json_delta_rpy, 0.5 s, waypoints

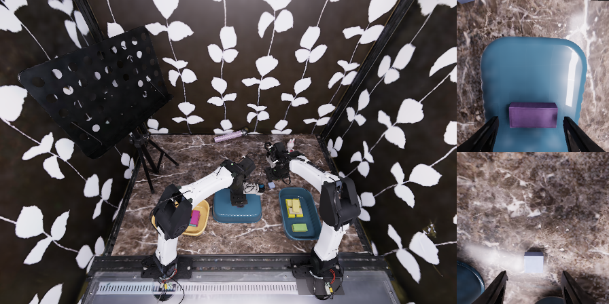R 391 -174 70, 23 6 -97, 26 -97 0, 58. L 264 0 101, 1 -21 -98, -100 0 -1, 75. Camera -101 71 899, 62 -2 -78, -1 -100 2

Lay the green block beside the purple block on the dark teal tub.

{"right": {"position": {"x": -106.3, "y": -41.9, "z": 70.2}, "rotation": {"roll": 3.9, "pitch": -7.4, "yaw": -6.3}, "grip": 0.81}, "left": {"position": {"x": -22.5, "y": 109.8, "z": 39.3}, "rotation": {"roll": 0.0, "pitch": -5.8, "yaw": -4.5}, "grip": 0.81}}
